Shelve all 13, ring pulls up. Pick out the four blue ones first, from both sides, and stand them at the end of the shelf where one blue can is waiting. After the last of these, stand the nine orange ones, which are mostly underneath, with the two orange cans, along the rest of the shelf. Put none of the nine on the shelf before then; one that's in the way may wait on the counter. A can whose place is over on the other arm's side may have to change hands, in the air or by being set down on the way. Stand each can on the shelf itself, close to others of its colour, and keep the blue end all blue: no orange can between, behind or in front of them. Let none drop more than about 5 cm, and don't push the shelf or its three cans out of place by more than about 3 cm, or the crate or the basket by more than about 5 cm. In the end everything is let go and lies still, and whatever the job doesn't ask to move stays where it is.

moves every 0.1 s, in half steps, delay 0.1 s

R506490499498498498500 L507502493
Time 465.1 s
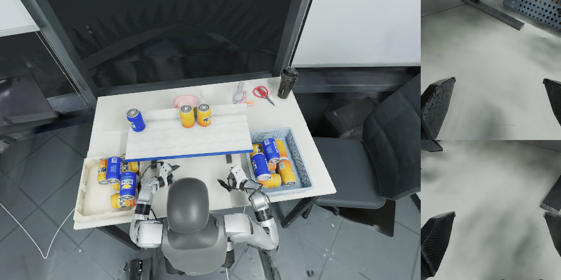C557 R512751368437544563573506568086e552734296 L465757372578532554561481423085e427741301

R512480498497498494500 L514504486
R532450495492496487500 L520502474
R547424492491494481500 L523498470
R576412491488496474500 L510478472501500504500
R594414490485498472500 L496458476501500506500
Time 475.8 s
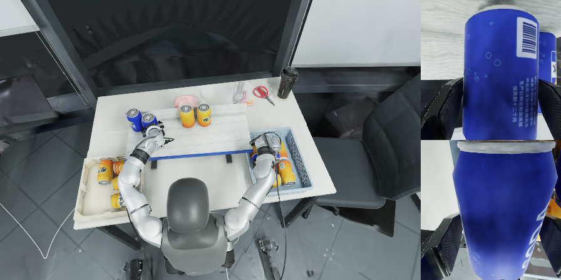C557 R553745371488599496599512512066e544690338 L427717414464552577409498459066e428688335

L489462508510496498490
L489462508510496500490
L493462507510498498490
L493462507510498498490
L493468505510498498490
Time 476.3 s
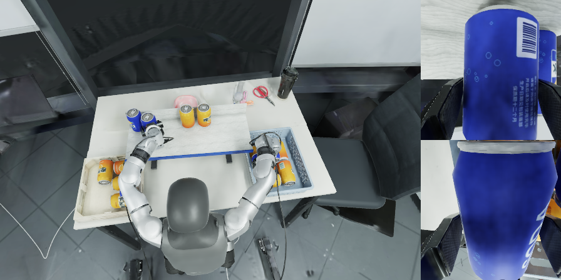C557 R553745371488599496599512512066e544690338 L426715414463551578409499458066e429688335

L497476505506498499490
L498486502
L502494502
hold
hold
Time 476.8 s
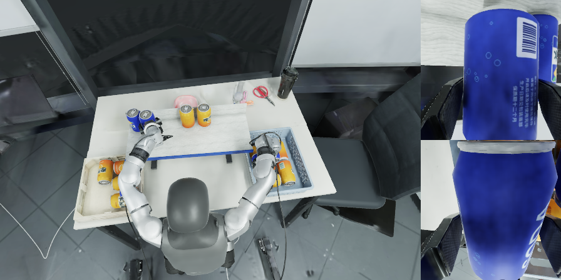C557 R553745371488599496598512512066e544689338 L426712415463549579410500457066e429688335

hold
R500494498 L501516508
R499488496 L502532514496500499490
R499468492 L495538517
R499450492 L482536515
R498418486 L481524507498498502515
R496398478504500497490 L488512504498498502515
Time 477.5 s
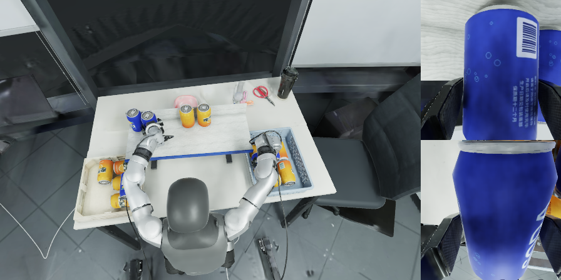C557 R552738370487599496598513514066e545684335 L426718418464550578409501458067e431690336

R481382485514484498490 L497504492498498502513
R464382494524470498490 L503510483492500503500
R433392513535456500490 L513508471492502501500
R416402528541450501490 L522502464494502499500
R396418544545448505490e485462480 L528492447494502499500
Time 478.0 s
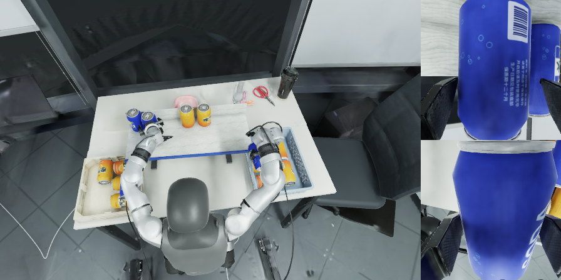C557 R543714371486598512592508537066e545672328 L425715415462549579410500456080e428688334

R379424553550448510490e482472491 L536486435492504499500
R366440557549450516490 L521490405474510500500
R360448558550454520490 L504498380458514501500
R353454557551458524490 L480520367440516502500
R347456554551460528490 L472540371432518503500
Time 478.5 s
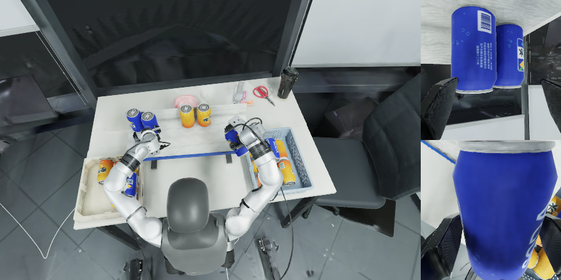C557 R519705383471588537575497566066e543670329 L424708395463560571409493459080e418682325

R340462549550462532490 L461554375425518502500
R336462548551464536490 L455558374423516503500
R331466542550470542490 L457564373419512499500
R332466540548474547490 L459562373418510497500
R331470534545478551490 L469560377420508493500
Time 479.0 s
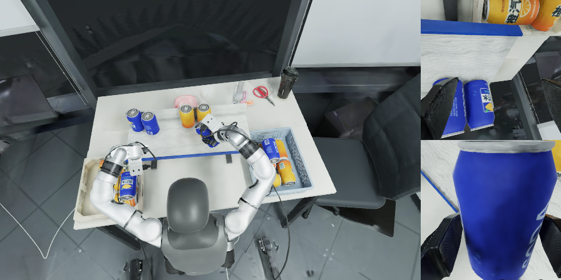C557 R487707393445567551560489579066e538678336 L414716370466587536407474474080e413679316

R333468530543482554490 L478558380421508489500
R338470525542490558490e449582545 L490562402433504487500
R345468522540496560490e436592539 L495566422445502485500
R355466518537506565490 L496558454466502489500
R365462518536514567490 L498548474481502493500
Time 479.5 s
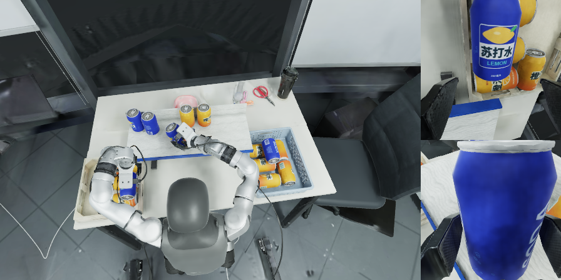C557 R452715396424533556557493582066e526696345 L410726352473596498405473485080e413679315

R399464527530516556490 L500530488491502497500e503496504
R426466531524516545490 L501518492494502499500e507488503
R463462535518512525490 L496516487492502501500
R482468527512506514490 L497522484488502500500
R492466515510502509490 L500516488492502499500
